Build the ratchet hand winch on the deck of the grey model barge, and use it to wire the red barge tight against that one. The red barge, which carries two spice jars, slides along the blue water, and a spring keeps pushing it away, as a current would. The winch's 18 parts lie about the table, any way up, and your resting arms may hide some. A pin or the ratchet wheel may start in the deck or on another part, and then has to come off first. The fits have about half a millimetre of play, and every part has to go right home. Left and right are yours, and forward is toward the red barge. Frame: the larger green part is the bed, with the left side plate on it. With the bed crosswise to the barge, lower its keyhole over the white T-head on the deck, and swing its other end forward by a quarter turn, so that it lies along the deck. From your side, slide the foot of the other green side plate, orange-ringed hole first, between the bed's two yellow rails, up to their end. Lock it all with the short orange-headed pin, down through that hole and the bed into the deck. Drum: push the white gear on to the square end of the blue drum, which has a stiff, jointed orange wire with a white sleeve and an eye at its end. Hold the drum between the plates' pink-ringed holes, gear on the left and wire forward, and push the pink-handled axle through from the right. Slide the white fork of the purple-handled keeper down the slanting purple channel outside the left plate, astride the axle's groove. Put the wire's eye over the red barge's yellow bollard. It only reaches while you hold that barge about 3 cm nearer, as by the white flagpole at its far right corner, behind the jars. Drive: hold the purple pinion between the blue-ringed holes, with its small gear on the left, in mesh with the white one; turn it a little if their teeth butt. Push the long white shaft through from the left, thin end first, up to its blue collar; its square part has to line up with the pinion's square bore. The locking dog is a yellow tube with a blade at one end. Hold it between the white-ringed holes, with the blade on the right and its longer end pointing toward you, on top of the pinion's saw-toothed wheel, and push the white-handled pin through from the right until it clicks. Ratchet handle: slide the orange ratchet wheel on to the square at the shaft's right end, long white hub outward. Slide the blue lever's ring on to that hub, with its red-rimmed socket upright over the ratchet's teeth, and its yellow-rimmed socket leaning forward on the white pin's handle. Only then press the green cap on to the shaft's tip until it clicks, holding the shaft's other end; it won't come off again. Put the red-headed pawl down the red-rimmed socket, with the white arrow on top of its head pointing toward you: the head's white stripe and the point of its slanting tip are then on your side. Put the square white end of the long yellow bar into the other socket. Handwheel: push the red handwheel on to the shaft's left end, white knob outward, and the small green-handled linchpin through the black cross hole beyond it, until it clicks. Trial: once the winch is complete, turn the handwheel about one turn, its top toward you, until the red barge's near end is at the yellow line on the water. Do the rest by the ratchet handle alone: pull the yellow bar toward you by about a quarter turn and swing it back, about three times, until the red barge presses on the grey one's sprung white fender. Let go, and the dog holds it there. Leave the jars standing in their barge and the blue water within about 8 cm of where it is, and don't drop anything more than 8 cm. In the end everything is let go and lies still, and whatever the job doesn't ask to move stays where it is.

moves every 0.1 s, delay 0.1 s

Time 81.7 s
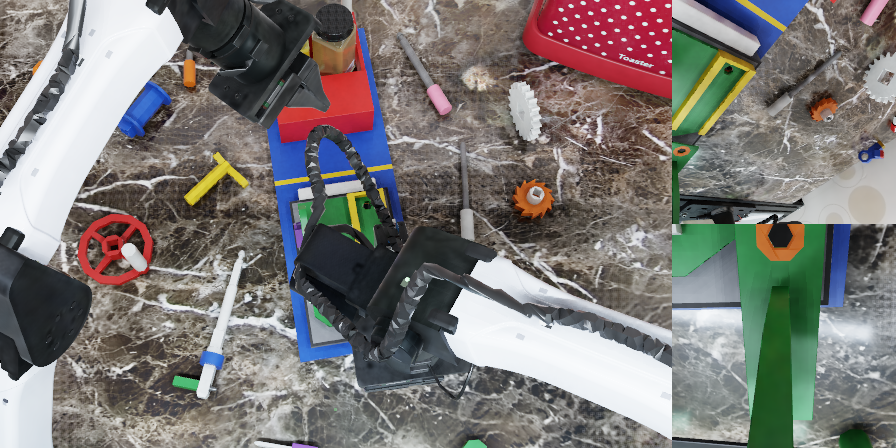C569 R517693283501600500599499515007 L497669341553585497555468577000

R496504501 L502556490495496495500
R496500502 L499544484498498495500
R496498501 L498536482499500495500
R497498501 L497528482499500496500
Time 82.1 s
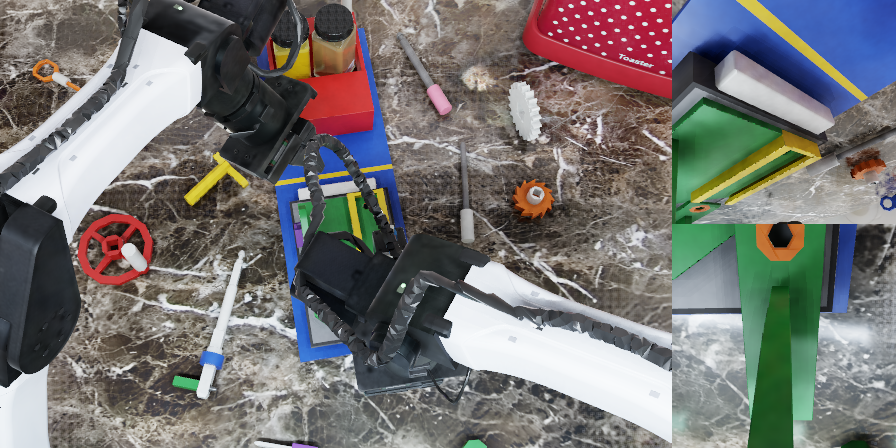C569 R517695283501600500599499516007 L495694336552585490551479583000

R497498501 L497524483499500497500
R497498501 L498517486499500497500
R497498501 L498512488499500497500
R498498501 L498506489498500498500
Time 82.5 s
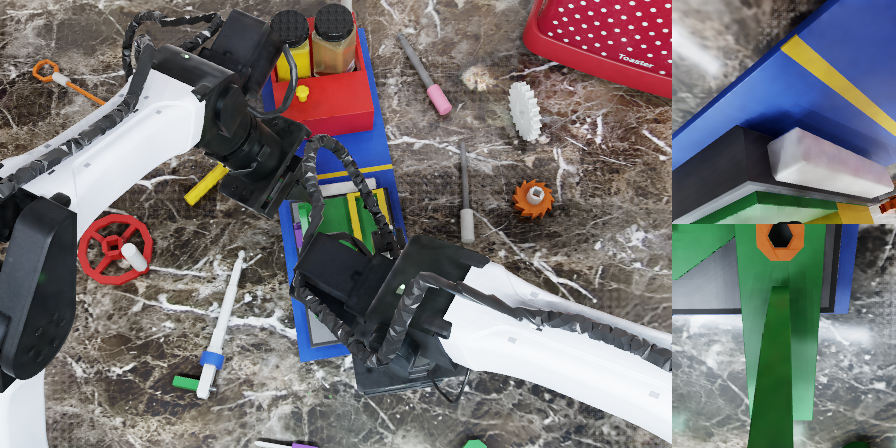C569 R517695283501600500599499516007 L493706332552585489551480584000

R498498501 L497504488497500500500
R499498501 L495505487496500501500
R499498501 L494508486495500503500
L493510485494500503500
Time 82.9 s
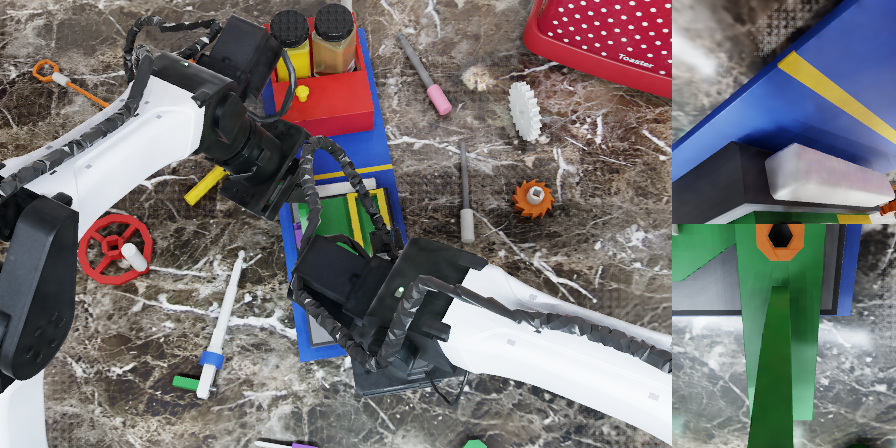C569 R516695283501600501599499517007 L493707333553584490551478583000

L492512484494500504500
L492512484494500504500
L492512484494500504500
L493511484494500503500
L493511484494500504500
L493511485494500504500
L493511486494500504500
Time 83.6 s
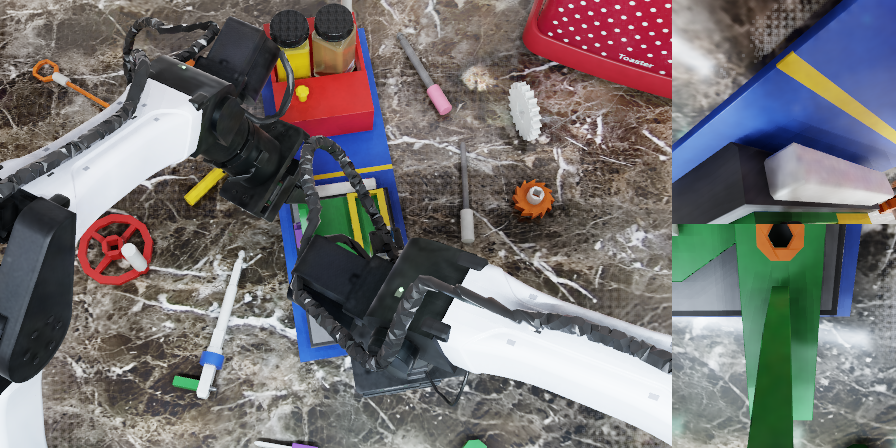C569 R516695283501600501599499517007 L493707333554584491550477583000

L492511487493499504500
L493511487493499504500
L493510486493500504500
L493510486493500504500
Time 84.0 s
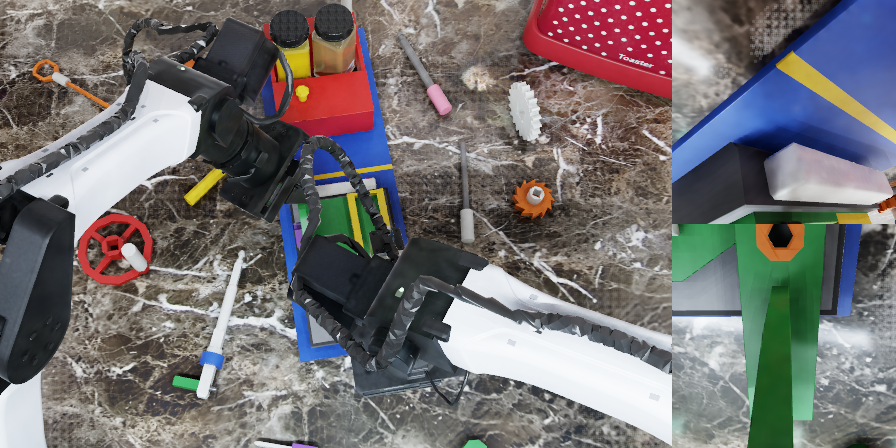C569 R516695284501600502599499517007 L493707333554583491550476583000

L493510487493500505500
L493511486493500505500
L493510487493500504500
L492510487493500504500
L492510487493500505500
L493510487493500505500
L493510487493500504500
L492510487493500504500
R500501501 L492510487493500504500
R499503502 L493510487494500504500
R500503503 L493510487494500505500
R500504504 L493510487494500505500
R500504505 L492510488494500505500
R500504507 L492510488494500505500
R500504507 L492510488494500505500
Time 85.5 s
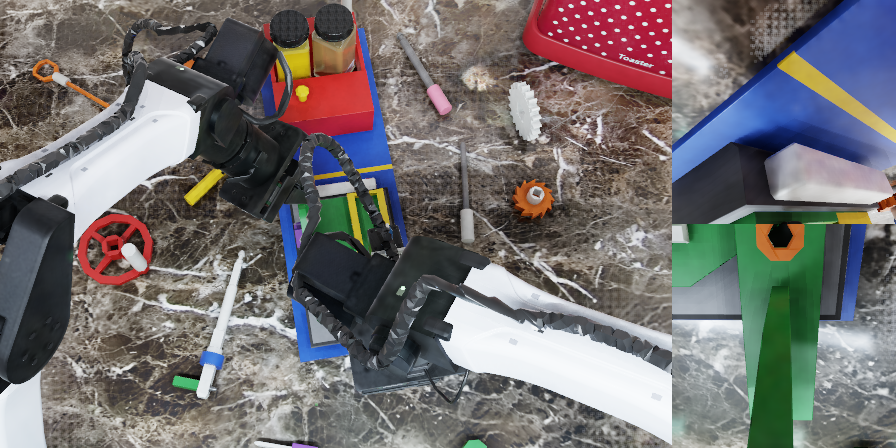C569 R516695284500600502599500517007 L493707333555583491550476583000

R500504507 L492510488494500505500
R500505506 L492510488494500505500
R500507506 L492510488494500505500
R500507506498500497494 L492510488494500505500
